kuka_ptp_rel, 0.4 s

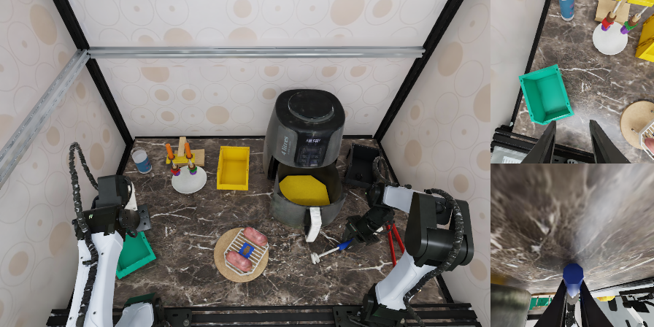R joints -12 102 54 -59 -19 53, 225 -296 23, -19 38 -90, -93 -38 4, 17. L joints 10 57 56 -61 -2 -2, 231 353 196, 46 12 -88, 24 -97 -1, 47. Camera -121 58 884, 63 -2 -78, -2 -100 1

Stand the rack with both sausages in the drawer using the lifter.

R: PTP_REL {A1 3.12, A2 -19.69, A3 2.74, A4 -10.22, A5 5.12, A6 -0.63}
R: GRIP(0.0)
L: GRIP(48.3)
